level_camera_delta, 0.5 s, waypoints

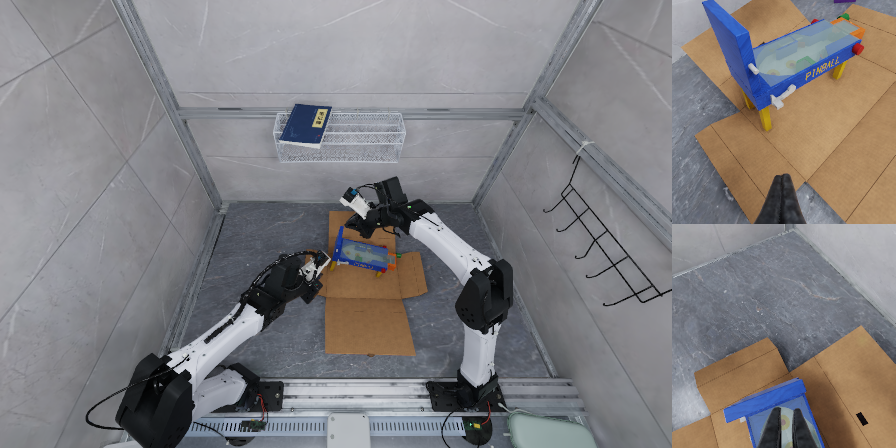R 46 663 550, -70 64 33, 46 5 89, 8. L -46 736 407, 52 59 62, 69 14 -71, 0. Camera 889, 1 77 64, 100 -1 0

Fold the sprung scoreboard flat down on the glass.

R463521506482529489492
